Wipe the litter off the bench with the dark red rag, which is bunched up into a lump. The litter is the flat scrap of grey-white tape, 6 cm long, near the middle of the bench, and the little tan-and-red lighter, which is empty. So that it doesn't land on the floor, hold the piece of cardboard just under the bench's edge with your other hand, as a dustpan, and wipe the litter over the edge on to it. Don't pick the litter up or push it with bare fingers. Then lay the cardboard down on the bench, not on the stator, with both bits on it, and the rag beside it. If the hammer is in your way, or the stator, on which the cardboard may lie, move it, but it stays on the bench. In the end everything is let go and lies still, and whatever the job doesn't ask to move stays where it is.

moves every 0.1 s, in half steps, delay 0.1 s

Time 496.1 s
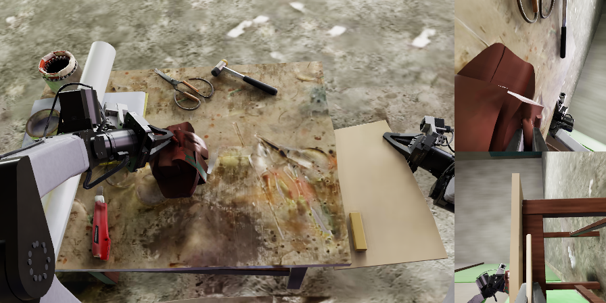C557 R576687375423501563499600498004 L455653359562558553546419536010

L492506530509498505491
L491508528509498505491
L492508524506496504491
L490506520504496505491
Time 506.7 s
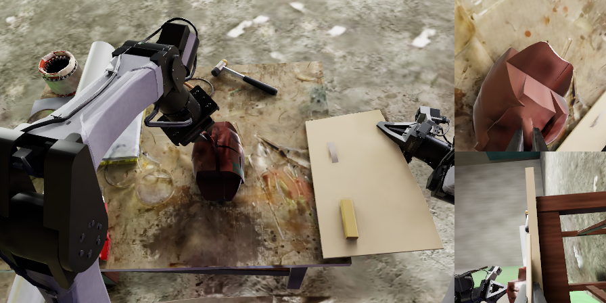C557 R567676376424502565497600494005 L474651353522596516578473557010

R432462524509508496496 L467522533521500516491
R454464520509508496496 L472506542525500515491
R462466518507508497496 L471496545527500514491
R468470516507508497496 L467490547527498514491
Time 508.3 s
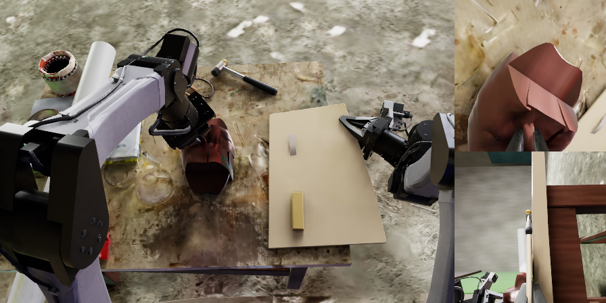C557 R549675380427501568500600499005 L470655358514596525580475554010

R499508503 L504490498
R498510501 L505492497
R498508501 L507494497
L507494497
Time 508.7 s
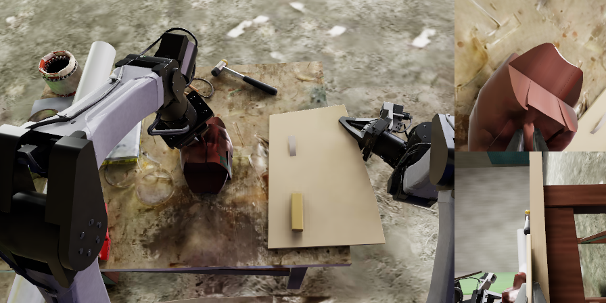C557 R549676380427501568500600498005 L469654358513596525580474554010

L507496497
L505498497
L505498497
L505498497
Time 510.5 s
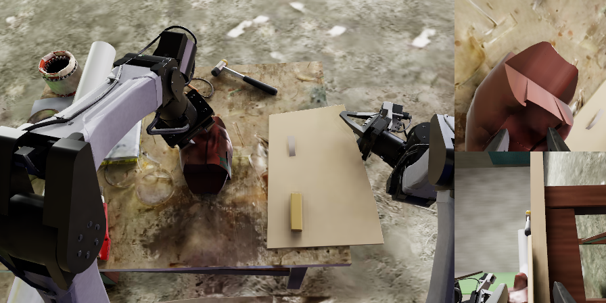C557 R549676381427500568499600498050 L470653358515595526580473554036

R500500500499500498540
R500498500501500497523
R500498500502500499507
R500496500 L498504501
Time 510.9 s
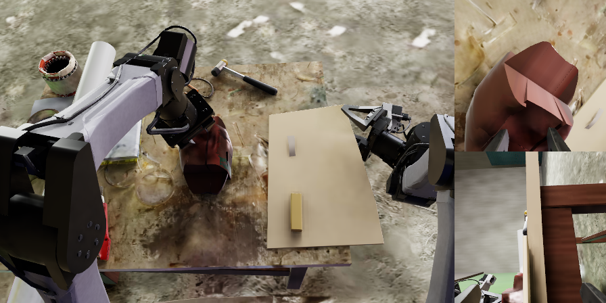C557 R549677380427501568499600496091 L470653358515595526580473554036

R500494500 L498504501
R500496500 L498506501
R500494500 L498506501
R500496500 L498504501
R500496500 L498504501
R491496482 L498486501
R480496463 L497468499
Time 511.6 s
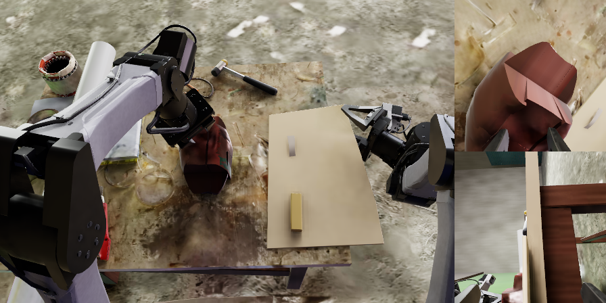C557 R549677380427501568499600497091 L470653358515595526580473554036

R456496459 L496446497
R436486468505498497500 L496432491
R430470489512500497500 L491422480
R433466499512500497500 L488414470
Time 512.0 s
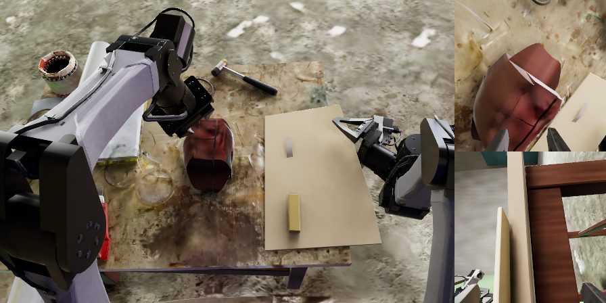C557 R539681374426504567498600493091 L471642359515595527580472554036

R456462505512502497500 L488432470
R481462507512504497500 L485426463
R499462507510504497500 L482416458
R498462505511502499500 L481412460
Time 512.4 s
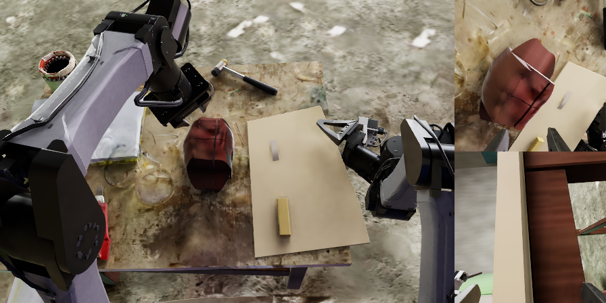C557 R535681374427504568499600493091 L470635356515596524580474555036

R514462502511500499500 L482410462
R530464499511500499500 L481420460
R560464496509500500500 L484444468
R583464493508500498500 L488466475
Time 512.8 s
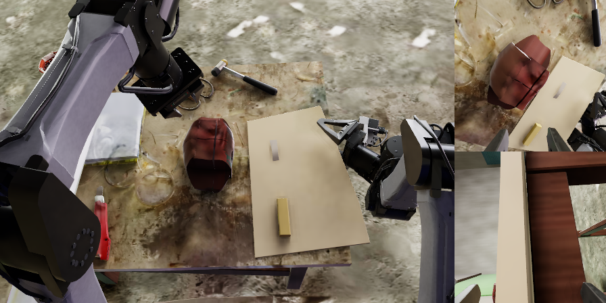C557 R539680374428504569499600494091 L468624353515596525579474555036

R579466493508498498500 L491478480
R576458492508494498500 L491480486
R569452491508490498500 L493480490
R564450494508490498500 L494478492506502499500
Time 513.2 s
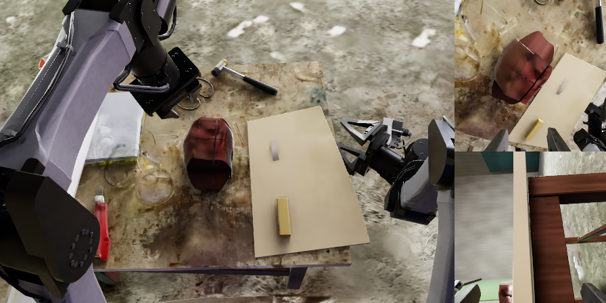C557 R550680373429503571499600495091 L468624352514596523579475556036

R560438496506492499500 L495480494506502499500
R547434497506492499500 L497486493
R534434497504490500500 L498496496
R529440495504490498500 L499506498
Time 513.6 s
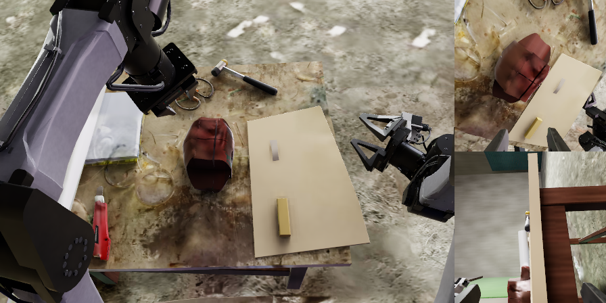C557 R558674373429501571499600497091 L467620351515595527579472554036

R527450496500492500500 L500510500
R522454496500494500500 L500510500
R519458498500494500500 L500510500
R516458497 L500510500
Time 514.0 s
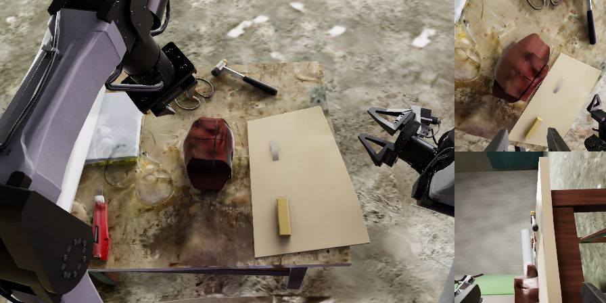C557 R561670373428502570499600497091 L467620351515595527580472554036

R516458497 L500510500
R518458496 L500510500
R516460497 L500508500
R513464496 L501506502
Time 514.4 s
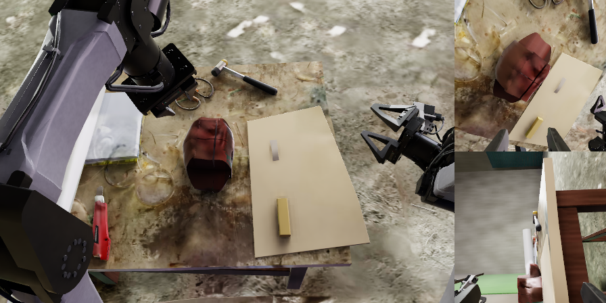C557 R562667373428502570499600497091 L467621351515595526580473554036

R511470495 L501504502
R511472495
R511472495
R511472495
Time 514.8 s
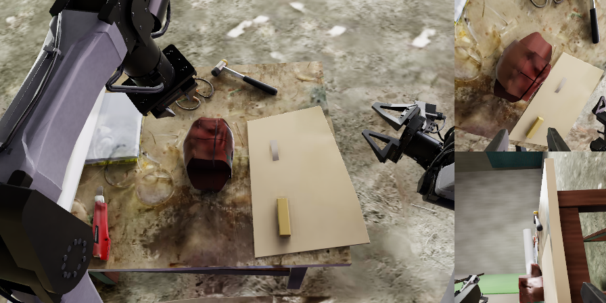C557 R562667373428502569499600496091 L467621351515595526580473554036

R511472495
R509474496
R504484498
hold
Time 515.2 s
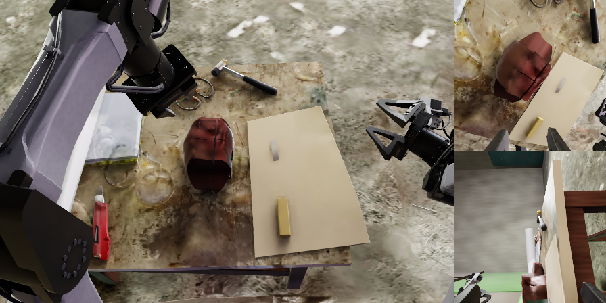C557 R564663373427501569500600498091 L467621351515595526580473554036

R497504499
R498504501
hold
hold
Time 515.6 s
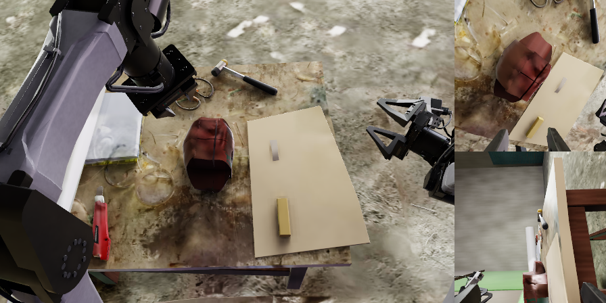C557 R564663373427501568499600498091 L467621351515596526580473554036

hold
hold
hold
hold
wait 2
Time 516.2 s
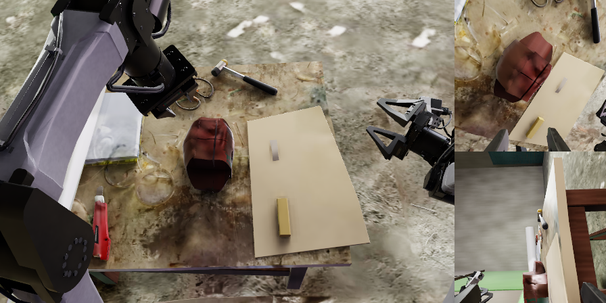C557 R564663373427501568499600498091 L467621351515596525580473554036

hold
hold
hold
hold
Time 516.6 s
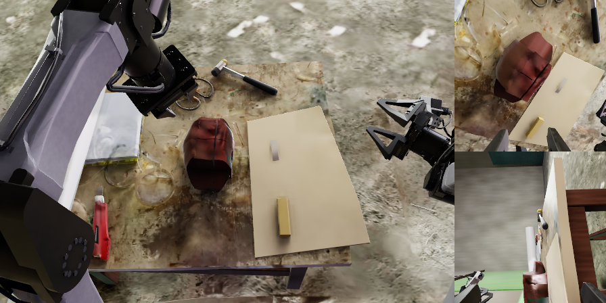C557 R564663373427501568499600498091 L467621351515596525580473554036

done
